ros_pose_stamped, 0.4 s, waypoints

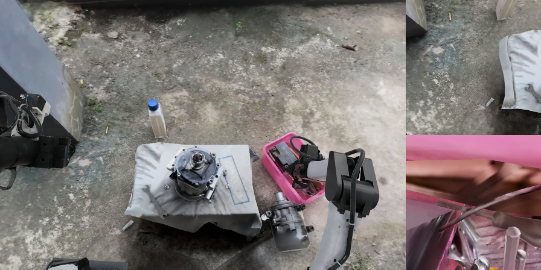R 431 -401 77, 31 -18 -93, -76 -64 -12, 5. L 274 355 549, 49 1 -87, -1 -100 -2, 92. Camera 37 -3 1085, 49 1 -87, 6 -100 2
right_pose: {position: {x: 0.4309, y: -0.4010, z: 0.0774}, orientation: {x: 0.887, y: -0.425, z: 0.180, w: 0.016}}
right_gripper: {position: 0.0054}
left_pose: {position: {x: 0.2736, y: 0.3547, z: 0.5490}, orientation: {x: -0.968, y: 0.010, z: -0.251, w: 0.009}}
left_gripper: {position: 0.0918}

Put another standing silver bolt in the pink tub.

right_pose: {position: {x: 0.4304, y: -0.4004, z: 0.0745}, orientation: {x: 0.887, y: -0.426, z: 0.179, w: 0.011}}
right_gripper: {position: 0.0185}
left_pose: {position: {x: 0.2737, y: 0.3547, z: 0.5492}, orientation: {x: -0.968, y: 0.010, z: -0.251, w: 0.009}}
